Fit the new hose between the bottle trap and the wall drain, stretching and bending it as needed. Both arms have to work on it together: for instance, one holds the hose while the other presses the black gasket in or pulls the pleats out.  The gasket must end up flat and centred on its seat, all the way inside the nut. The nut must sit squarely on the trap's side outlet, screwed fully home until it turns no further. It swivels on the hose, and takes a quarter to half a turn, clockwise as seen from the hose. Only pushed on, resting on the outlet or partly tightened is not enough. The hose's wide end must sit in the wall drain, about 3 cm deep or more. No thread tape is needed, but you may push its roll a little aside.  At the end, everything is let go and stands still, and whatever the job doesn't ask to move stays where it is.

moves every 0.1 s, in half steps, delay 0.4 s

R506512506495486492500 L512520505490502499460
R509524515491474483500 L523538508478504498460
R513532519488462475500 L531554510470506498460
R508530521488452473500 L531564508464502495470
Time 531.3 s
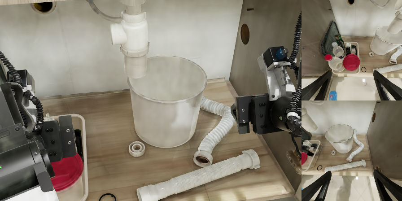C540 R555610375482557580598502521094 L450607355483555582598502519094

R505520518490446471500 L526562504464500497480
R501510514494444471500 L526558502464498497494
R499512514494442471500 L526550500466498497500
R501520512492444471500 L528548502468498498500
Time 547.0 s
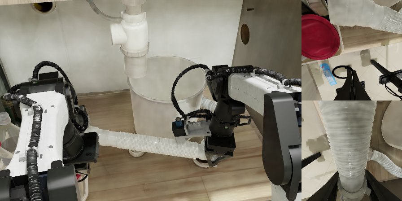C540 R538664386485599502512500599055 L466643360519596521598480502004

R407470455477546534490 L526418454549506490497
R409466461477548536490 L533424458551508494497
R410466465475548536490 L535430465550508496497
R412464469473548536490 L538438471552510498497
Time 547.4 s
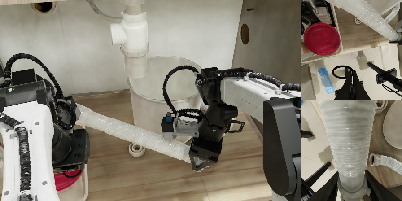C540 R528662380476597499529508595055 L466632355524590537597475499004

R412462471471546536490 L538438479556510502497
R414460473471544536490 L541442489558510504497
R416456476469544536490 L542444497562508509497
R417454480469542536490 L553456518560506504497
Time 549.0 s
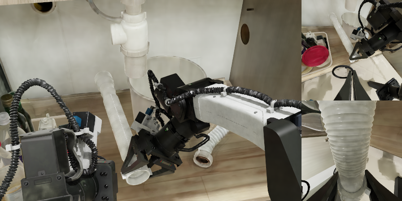C540 R490646359431569477567572517055 L482620346528555579596480481004

R446432498458518527490 L500496500
R454440503470512524490 L502496498
R458442505474508524490
R462446505476506522490
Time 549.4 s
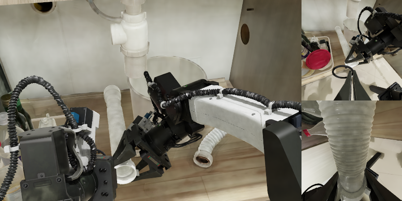C540 R483640356424558472563577489055 L481618347526552581596481481004

R464448505478506522490
R467452508484502521490
R467454508485502519490
R469456508485502519490
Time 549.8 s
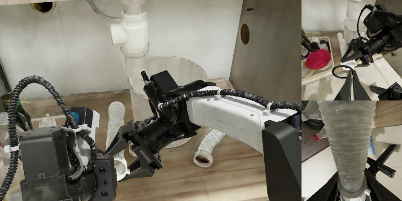C540 R480637356419550469558576471055 L481618347526552581597481481004

R469456508483502519490
R469456510483502519490
R473462508489500517490
R477468506495496516490
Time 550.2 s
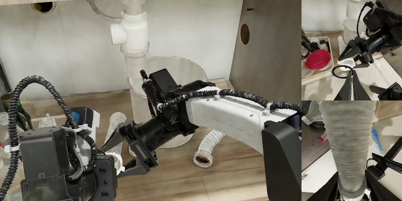C540 R478634355416544468555573458055 L481618347526552581596482481004

R479474506501494516490
R481476507505494514490
R481476507507494515490
R481478507507494515490
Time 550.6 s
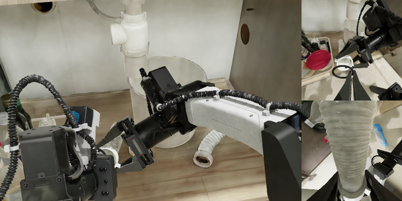C540 R476631356414539467551568448055 L482618347526552581596482481004

R483480509507494515490
R487484509505496510490
R491490509504498506490
R496496506
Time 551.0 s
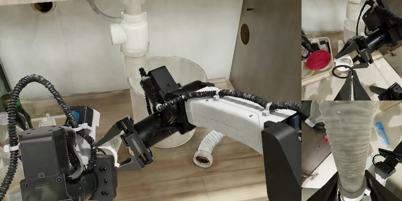C540 R475630355414537466550569448055 L482618347526552582596482481004

hold
hold
hold
hold
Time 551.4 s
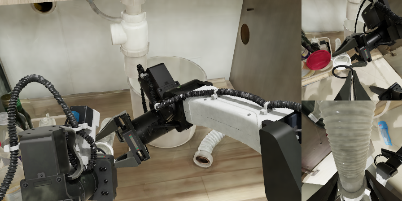C540 R473627356412533465548573451055 L482618347526552581596482481004

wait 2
L499506508
L501510514
L500512520
L499512520
L496516526
L496520530
L496524532
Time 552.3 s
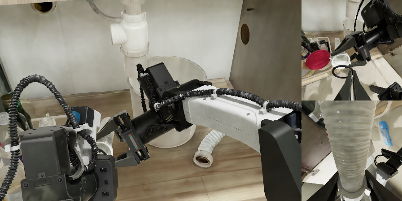C540 R473627357412533465548573451055 L482618347526553581596482480004

L495528534
L496526528
L496524524
L497520518
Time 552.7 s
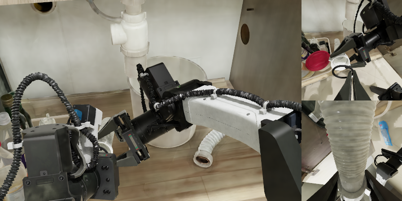C540 R473627357412533465548573451055 L482618348526552581596482480004

L497520516
L497522516
L497522516
L497518514
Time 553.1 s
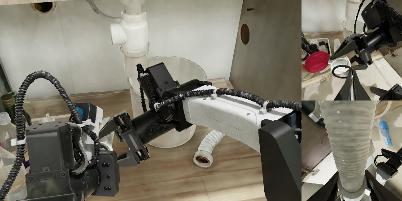C540 R473627357412533465548573451055 L482618350526552581596482480004

L497510510
L498500504
hold
hold
